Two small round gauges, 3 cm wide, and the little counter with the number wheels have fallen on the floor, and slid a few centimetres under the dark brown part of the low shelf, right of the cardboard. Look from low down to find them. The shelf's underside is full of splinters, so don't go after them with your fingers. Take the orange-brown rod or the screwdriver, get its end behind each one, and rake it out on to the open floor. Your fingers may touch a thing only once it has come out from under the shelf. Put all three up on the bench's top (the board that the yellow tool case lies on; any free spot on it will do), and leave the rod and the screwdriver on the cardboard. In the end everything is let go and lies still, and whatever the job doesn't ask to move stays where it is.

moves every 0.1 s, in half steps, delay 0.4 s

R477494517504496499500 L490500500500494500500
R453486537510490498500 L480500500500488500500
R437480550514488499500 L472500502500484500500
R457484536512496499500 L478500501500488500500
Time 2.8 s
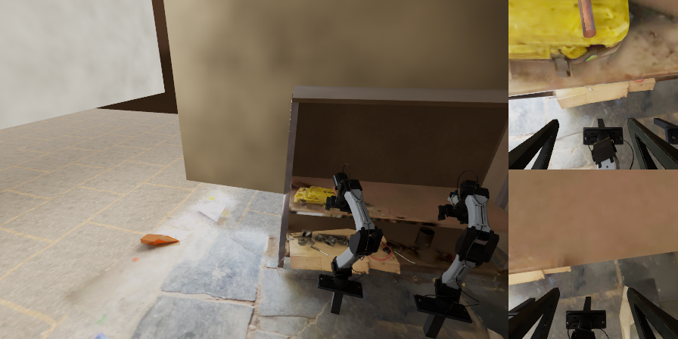C525 R741690501515589544595500468092 L608688521514586549595501470093

R458482534512498499500 L471500498500484500500
R452478541514498497500 L461500498500478500500
R439476550518494496500 L452500496500472500500
R458480535514498497500 L467500497500480500500
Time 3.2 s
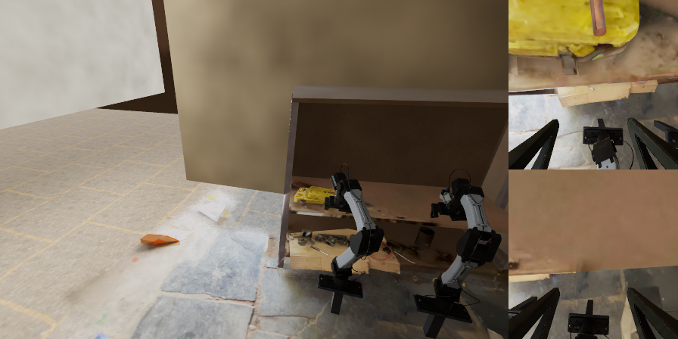C525 R733689506511587548597501476092 L605688521511586549597501475093

R460482535512500499492 L466500495500480500500
R452480541514500499492 L459500492500476500500
R437476550516496499500 L451500490500472500500
R458478535514500499500 L466500493500480500500
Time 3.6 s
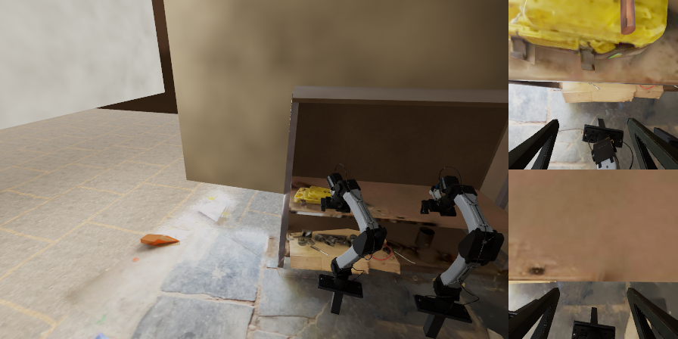C525 R723687513509583554598501482092 L599688521505586551599501487093

R458474535516500499495 L467500491500480500500
R452468541518500498495 L463500488500478500500
R434468547520496498500 L453500483500472500500
R457472536516500499500 L467500489500480500500
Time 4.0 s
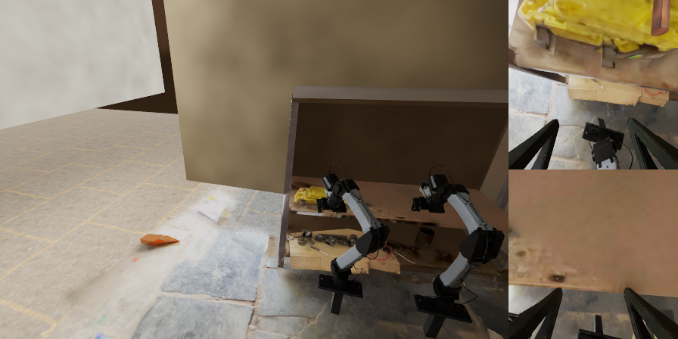C525 R714686519506581559599502488085 L592688519499586551600501500093

R456472534516502499500 L468500486500480500500
R449466540520500500500 L464500483500476500500
R432464545522498499500 L457500479500472500500
R456472532516500499500 L468500484500480500500
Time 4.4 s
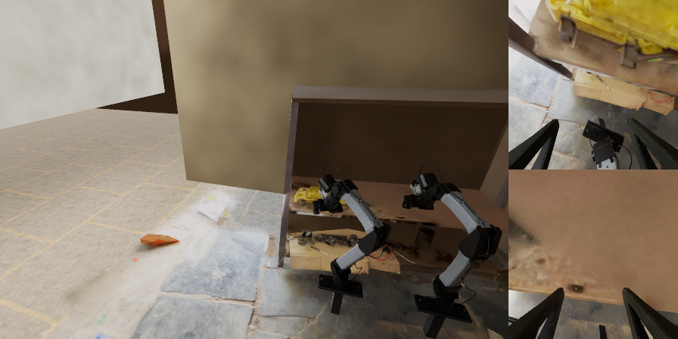C525 R704685525503577564600502493080 L586688517492586550599501513093

R453470530518502500492 L469500480500480500500
R446466536520502500492 L464500477500476500500
R431464539523498501500 L460500474500472500500
R453472530516502501500 L473500481500480500500
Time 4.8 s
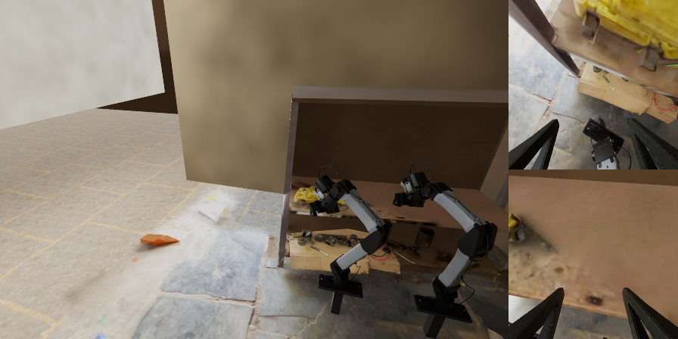C525 R694683531501572569600501497080 L580688515486586549597502526093

R453472528516502501495 L475500481500482500500
R444466533521502502495 L475500479500482500500
R426464536523498501500 L472500475500478500500
R449472527518502500500 L480500484500486500500
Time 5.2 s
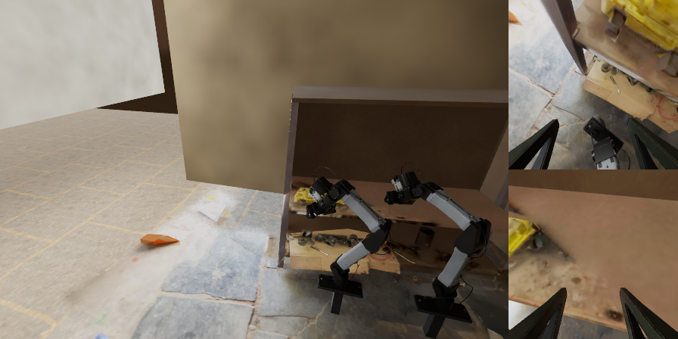C525 R683682536499567574600501501073 L575688511479586546592502538093

R450474525518502500500 L485500487500488500500
R443468529521502502500 L487500488500490500500
R427468530523500501500 L487500486500490500500
R448474523517502503500 L490500490500492500500
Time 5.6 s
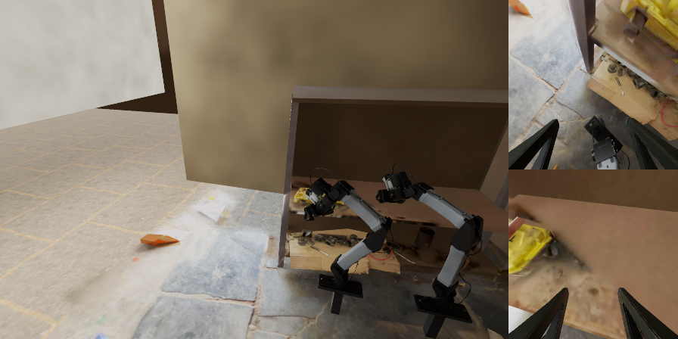C525 R672680541496562579600500505068 L571688508475586544588502548093

R447476521517504503492 L495500495
R440468525521504504492
R422466527523500503500
R447476520517502503500
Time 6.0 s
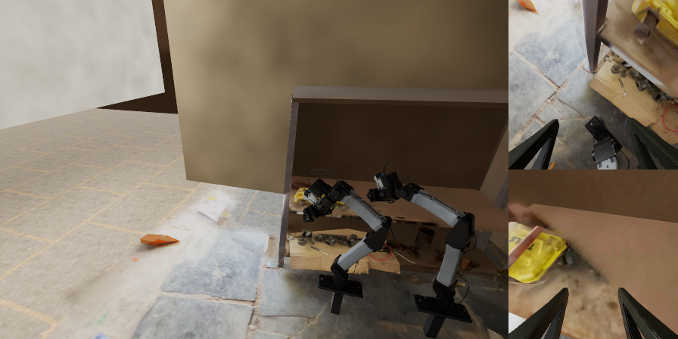C525 R661679545494555583600500508068 L569688506472586542585502552093

R449476519519502502495
R439470519521502504495
R422472519523500501500
R442480515516502499500
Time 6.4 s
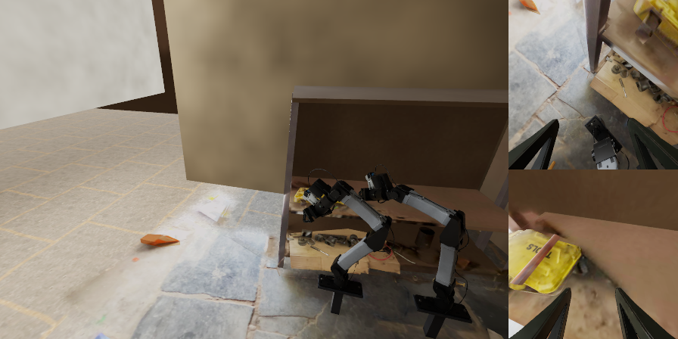C525 R650678548492549587600500510061 L568688506472586542585502553093

R444482516518502498500
R442472516521502502500
R435472514521502502500
R443480510518502500500
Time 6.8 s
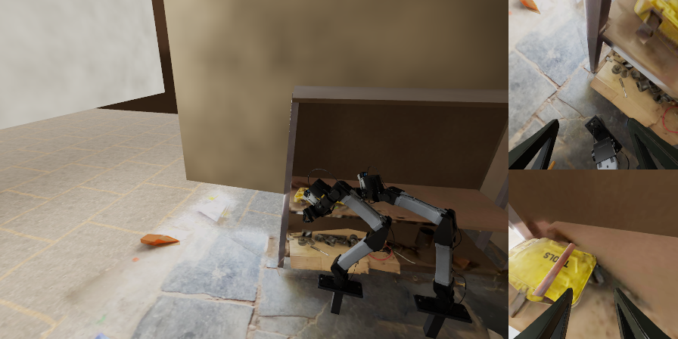C525 R639677551489541591599501511056 L568688506472586542585502553093

R467482507512502499500
R475482507510504500494
R475476507511504502494
R471480506511502502500
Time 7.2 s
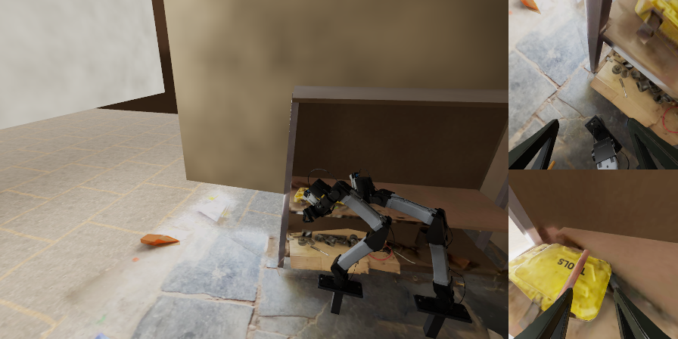C525 R628677553488534593599501513056 L568688506472586542585502553093

R473486506508502500500
R477486507508502500500
R479484507509502502500
R480482504509502502500
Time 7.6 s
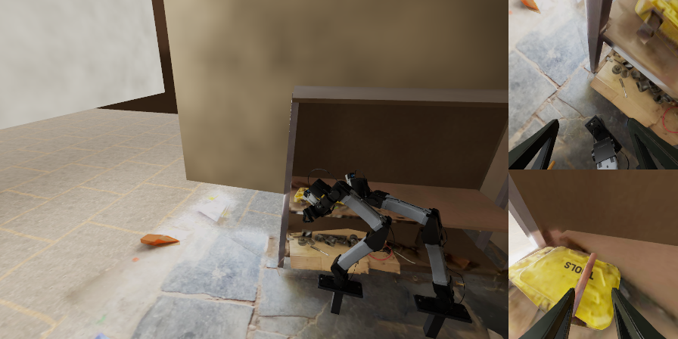C525 R623677555488530595599500512051 L568688506472586542584502554093

R478482503509502502500
R480482502509502502500
R486484501506502501500
R492484502506502501500
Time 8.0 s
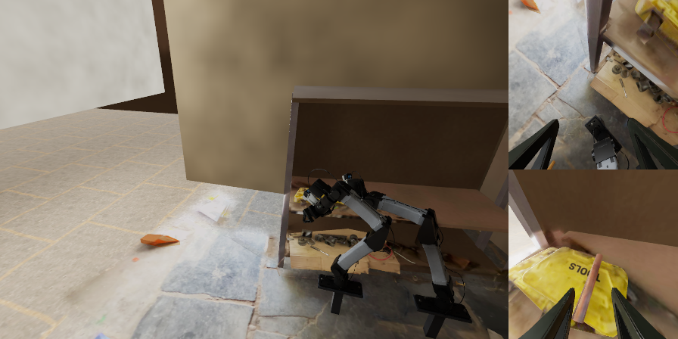C525 R620678556488529595599499513051 L568688506472586542584502554093

R496482501506502501500
R496482501
R496482501
R496482501
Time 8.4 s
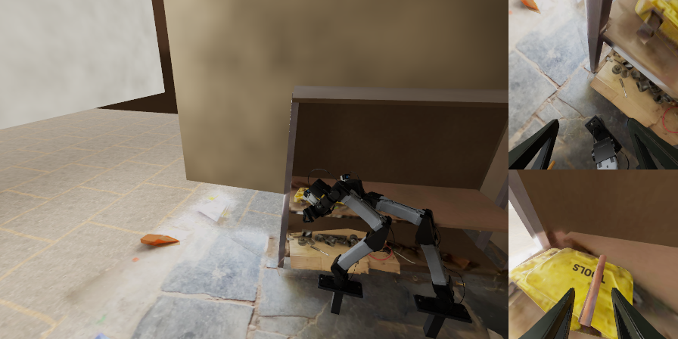C525 R618678556488528595599499513051 L568688506472586542584502554093

R496482501505502503500
R496482501505502503500
R496482499505502503500
R496484501
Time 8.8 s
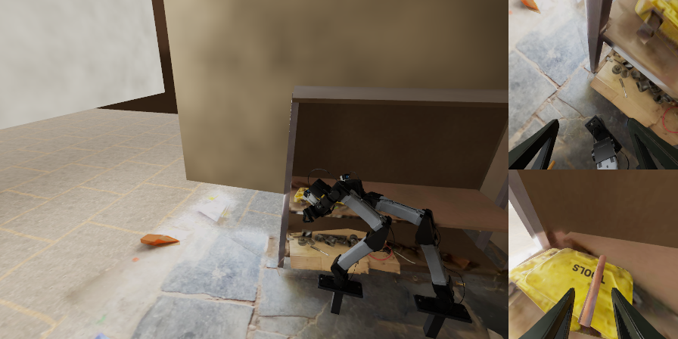C525 R618677556488527595599499513051 L568688506472586542584502554093

R496484501
R496484501
R496484501
R496486501
R496486499
R496486499
R496486501
R496486499
R496486501
R491504496498504502495
R486520491491504504495
R486518493493504506500
R485518495491506508500
R489516498489508506500
R492510500493508506500
R492506500495508507500
R494504499495508507500
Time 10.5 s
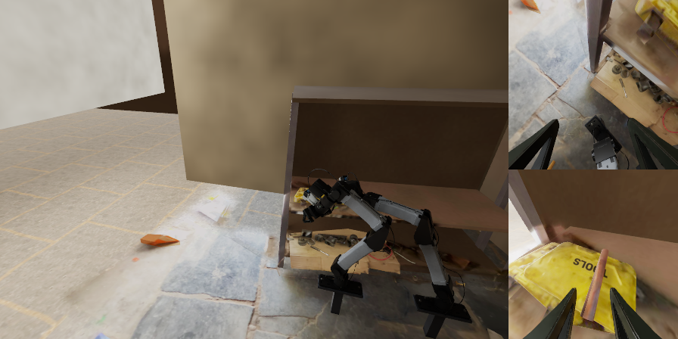C525 R617682555489533594599498512046 L568688506472586542584502554093

R494502499495508507500
R494504501497508507500
R494506501497508507500
R494506501499506504500
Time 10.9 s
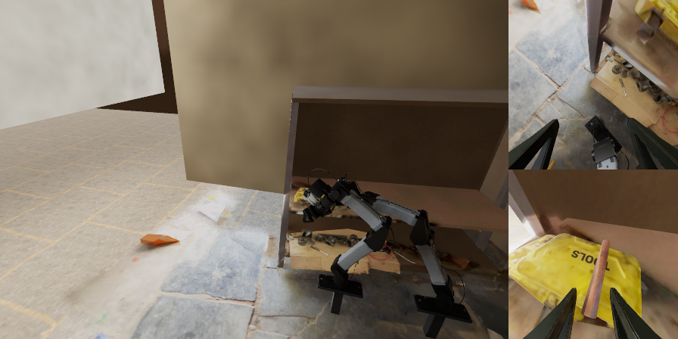C525 R616686555492539592599498510046 L568688506472586542584502554093

R494506499500504502460
R494506499500504500460
R494506499500502500478
R492506500500502500483
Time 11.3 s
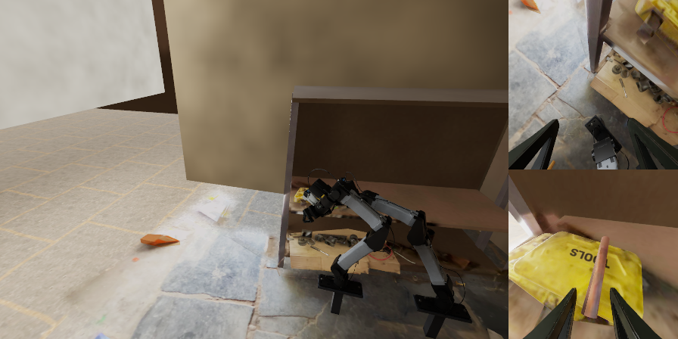C525 R616687555493542591600500507046 L568688506472586542584502554093

R492506500500502500483
R492506500500502500483
R494500501
R496496501497498497490
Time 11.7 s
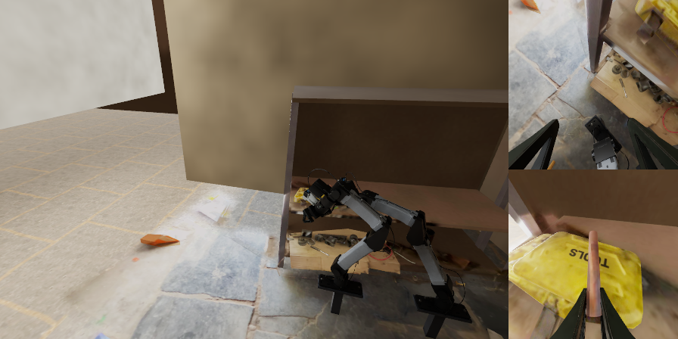C525 R616687555494542590600501506018 L568688506472586542584502554093

R496496501
R494496501
R492498502
R492498502
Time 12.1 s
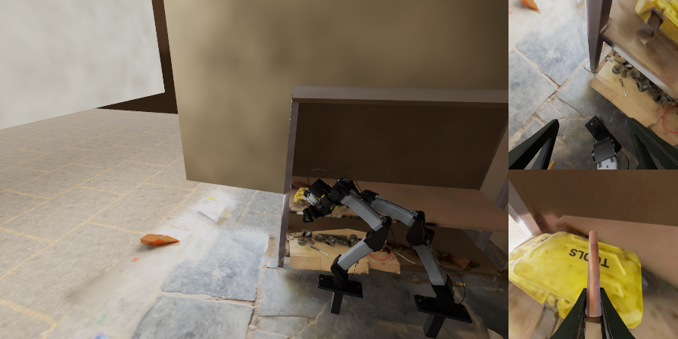C525 R617687555494543590600500506018 L568688506472586542584502554093

R492498502
R492498502
R492496502
R494496501
R494498501
R496498501
R496498501
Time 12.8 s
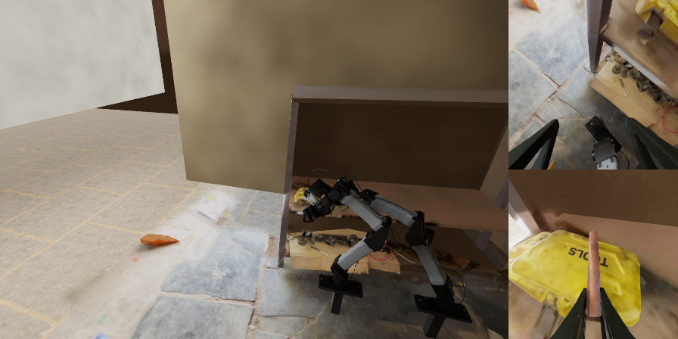C525 R617687554495544590600499506018 L568688506472586542584502554093

R496498501
R496498501
R496498501
R496498501
R496498501
R496498501
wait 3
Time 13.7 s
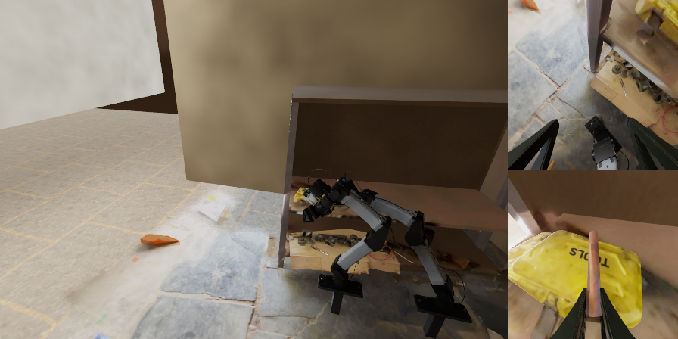C525 R616687555494544590600499507018 L568688506472586542584502554093

hold
R503468495513500501490
R507440492523498503490
R538442476516498499490
R575440457505500495490
R585430455502502500490
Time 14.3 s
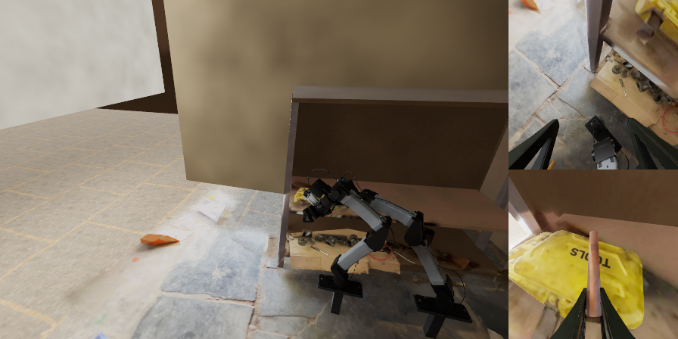C525 R616686555493543590600500507018 L568688506472586542584502554093

R590434454499500504490
R595460457492500502490
R602480460487500499490
R578486471490502502490
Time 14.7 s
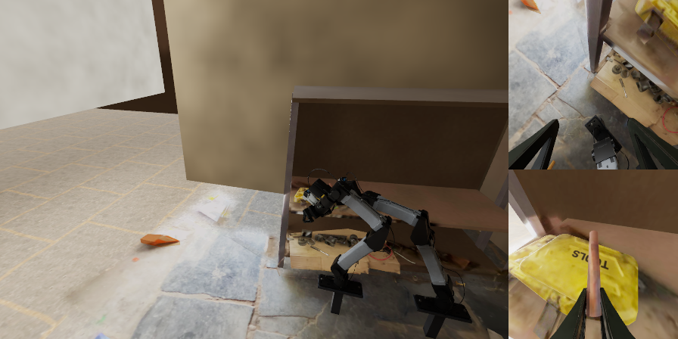C525 R618683553491539592599498510018 L568688506472586542584502554093

R575484468491500504490
R581488460489500504490
R595488455487500505490
R578482465493502508490
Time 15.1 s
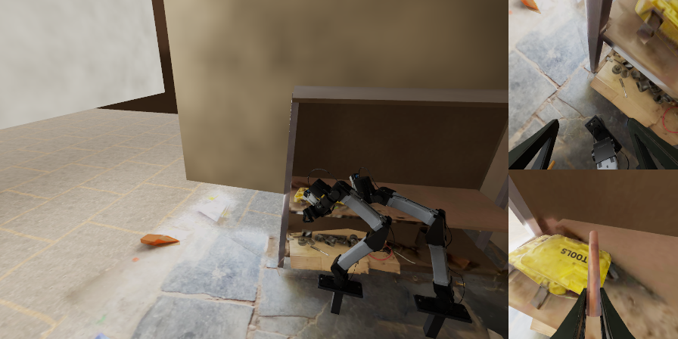C525 R630676546491542590599498511018 L568688506472586542584502554093

R576482461493502508490
R579496457489502504490
R590502452487502505490
R572494462491502506490
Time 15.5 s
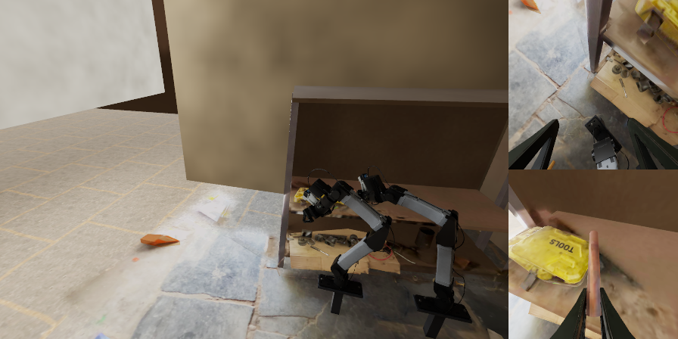C525 R641676541490548587599498512018 L568688506472586542584502554093

R570494456493502506490
R573500452491500506490
R587506447489502504490
R570500456493502506490
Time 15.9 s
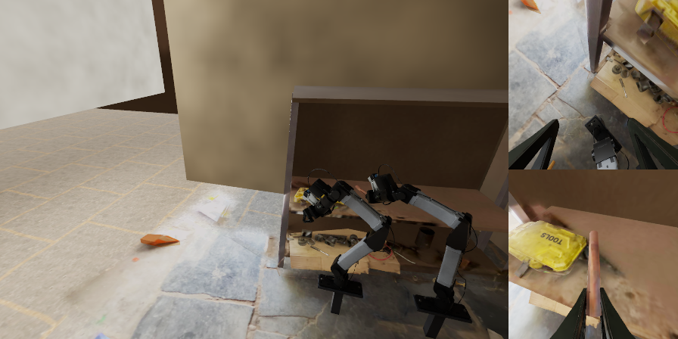C525 R652674535490553584599499512018 L568688506472586542584502554093

R566502455493500504490
R569512450490500502490
R580516444488500501490
R561508452492500502490
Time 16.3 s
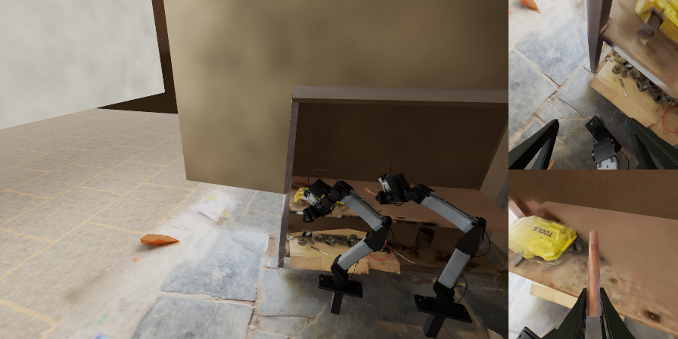C525 R663674529490556582599502511018 L568688506472586542584502554093

R559506451493498504490
R562516446490498502490
R573522439488500501490
R553514450494498501490
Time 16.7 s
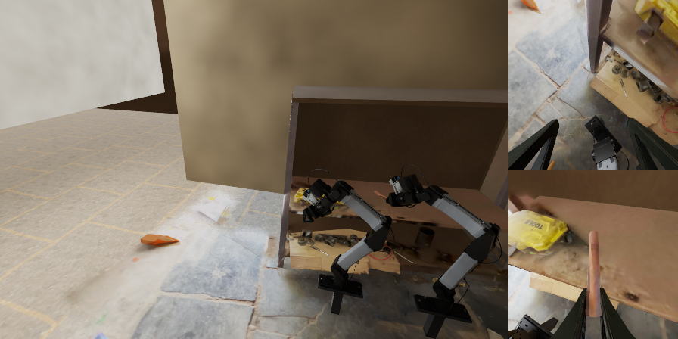C525 R673674522490560579599503511018 L568688506472586542584502554093

R550514448494498501490
R555524441490500500490
R565528433488502501490
R546518447492500502490
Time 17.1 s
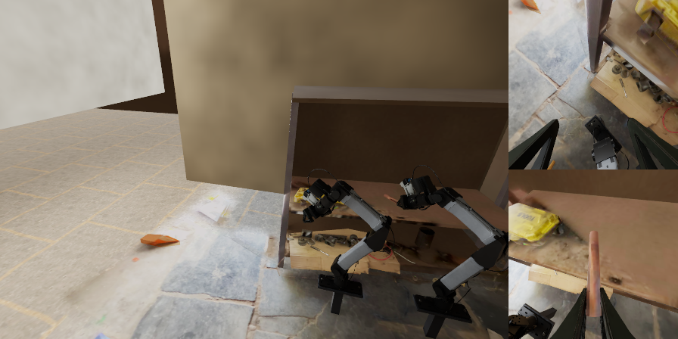C525 R683674515490563577599505510018 L568688506472586542584502554093

R541518444495500503490
R544528439490500502490
R554534429488502501490
R537524445494500501490
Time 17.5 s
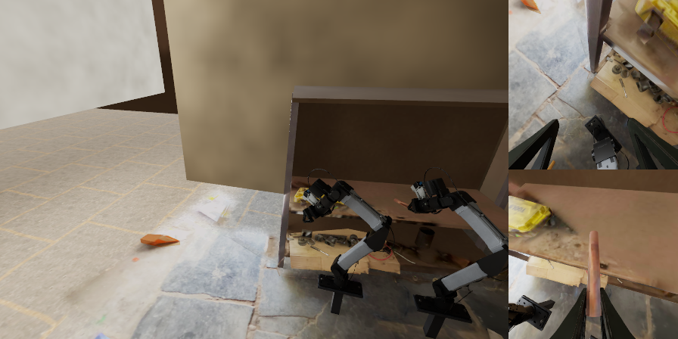C525 R693675507491566574600505507018 L568688506472586542584502554093

R529526443494500501490
R531534436490502500490
R541540426488506501490
R527530445492502500490
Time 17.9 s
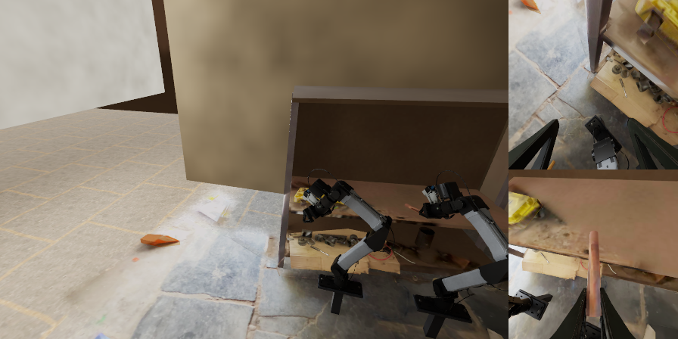C525 R702677498494569572600506503018 L568688506472586542584502554093

R520538449490502500490
R523550446488504501490
R533560436485510499490
R517542455492502500490
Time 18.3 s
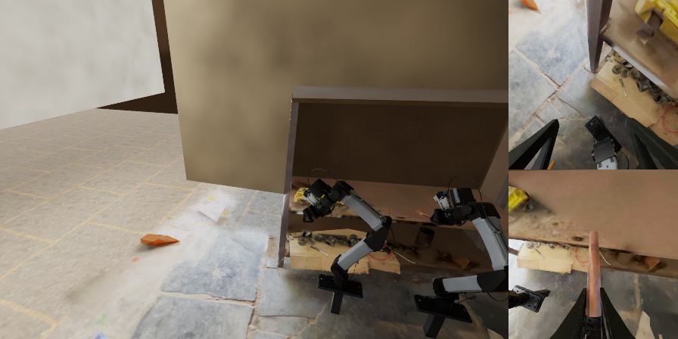C525 R709680487498571570600506497018 L568688506472586542584502554093

R513550475492498500490
R521566485490500502490
R533582483486506503490
R518558488492500502490
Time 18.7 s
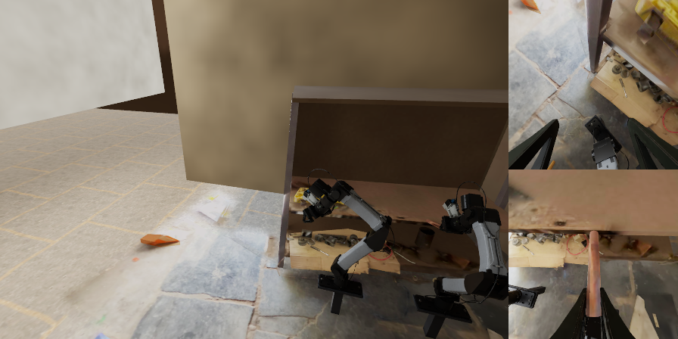C525 R716686479505576565599504487018 L568688506472586542584502554093

R520556496496498501490
R529560502498500502490
R540576504495504503490
R525560503
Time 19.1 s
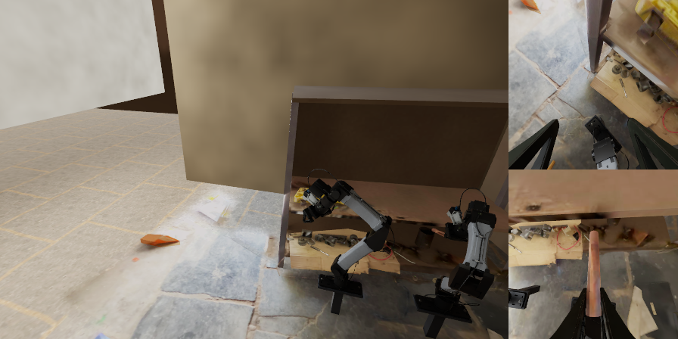C525 R722695476509581558598504480018 L568688506472586542584502554093

R525562503497500507490
R533568503497502507490
R540578504498504509490
R525564501498502509490
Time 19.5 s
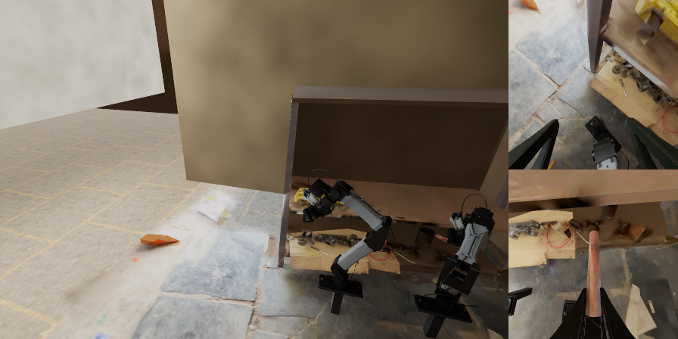C525 R728704476511583555597503477018 L568688506472586542584502554093

R524564499500502508490
R530568498501504506490
R536580496500506508490
R522566495500504508490
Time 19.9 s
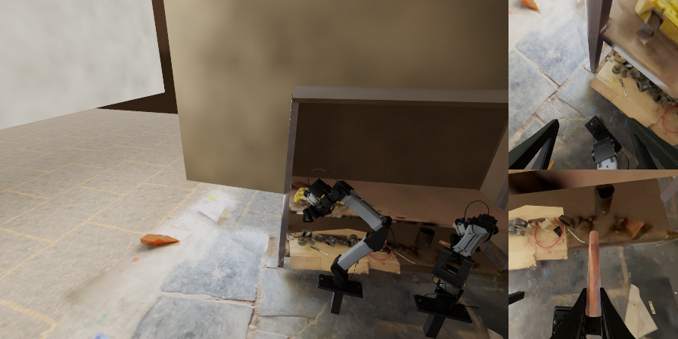C525 R736713477512584553596503473018 L568688506472586542584502554093

R519564494502504508490
R525570493504504507490
R530580489504506507490
R514566491502504508490
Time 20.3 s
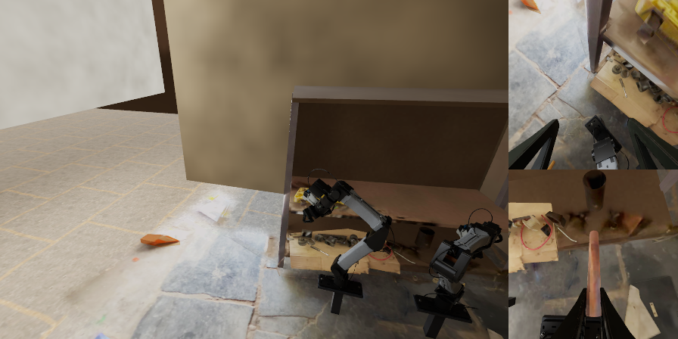C525 R743723477513585551595504470018 L568688506472586542584502554093

R512566489502504510490
R518570488506506507490
R525582484506508507490
R507566486504504509490
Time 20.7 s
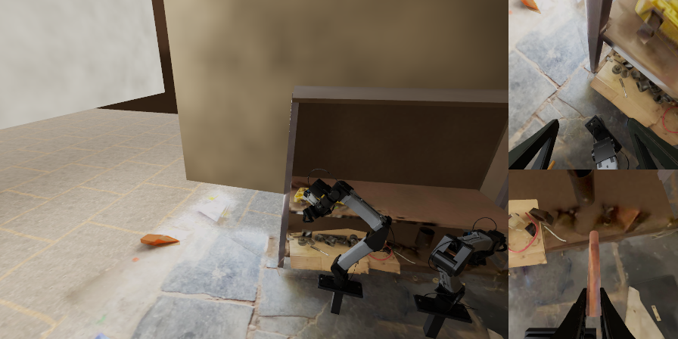C525 R750733476513585550594505466018 L568688506472586542584502554093

R505566487506504509490
R511570485509506504490
R512584481510508508490
R497566484508506510490
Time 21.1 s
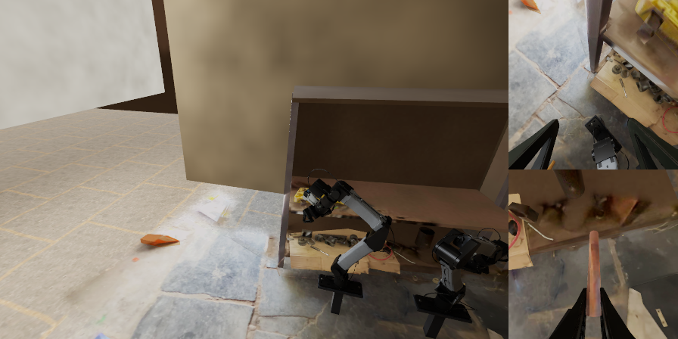C525 R757744474514586550592507462018 L568688506472586542584502554093

R495564487510506508490
R503568487513506503490
R503584483514508507490
R489566486512506510490
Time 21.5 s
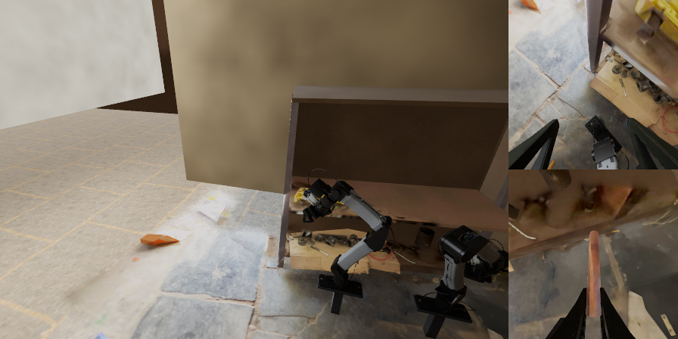C525 R762755472516585551590508458018 L568688506472586542584502554093

R486564493516506509490
R496566499523508503490
R494582499526508507490
R478562501521506512490
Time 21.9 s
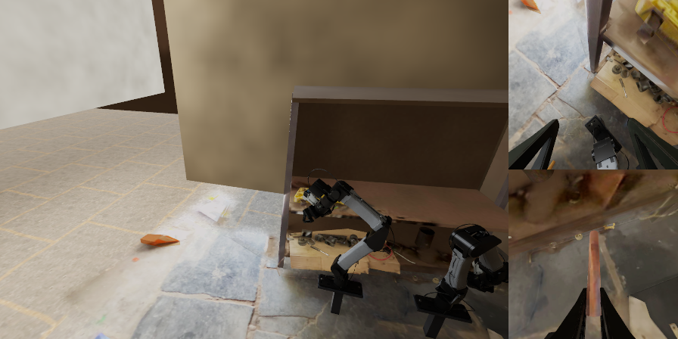C525 R767766469519583553588509454018 L568688506472586542584502554093

R481550514524504509490
R491542524527506502490
R487546527528506508490
R474538522526506515490
